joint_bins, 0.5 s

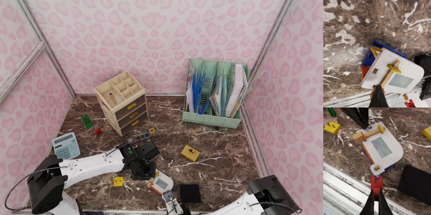R joints 111 73 35 -46 45 81, 43 -83 89, 63 31 -71, 45 -89 1, 9. L joints -56 94 65 -48 9 -55, 162 11 93, -2 -26 -96, -4 -96 26, 0. Camera -103 -57 912, 63 2 -77, 1 -100 -1

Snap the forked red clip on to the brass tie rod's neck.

126 127 126 132 127 123 0 128 129 126 131 128 128 0
